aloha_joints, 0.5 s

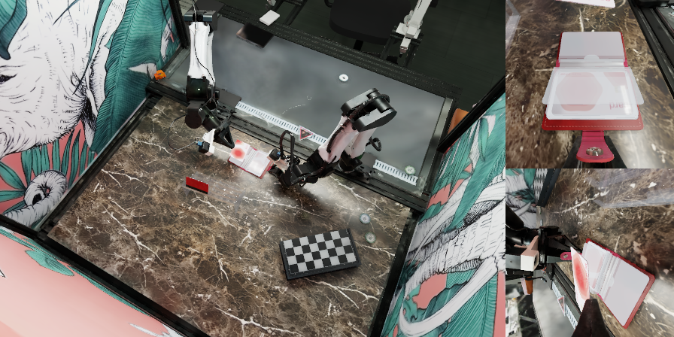R joints 24 59 26 -21 -43 29, 169 -101 99, 11 79 -60, 21 -61 -76, 1. L joints -34 87 16 18 43 43, 148 63 13, -3 -81 -58, -100 3 1, 21. Camera 687 270 1150, -40 -22 -89, -47 88 -1
[-0.585, 1.517, 0.277, 0.313, 0.743, 0.745, 0.22, 0.413, 1.037, 0.451, -0.370, -0.744, 0.505, 0.01]

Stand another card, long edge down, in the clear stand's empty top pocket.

[-0.585, 1.517, 0.277, 0.313, 0.743, 0.745, 0.16, 0.652, 1.138, 0.909, -0.631, -0.229, -0.017, 0.00]
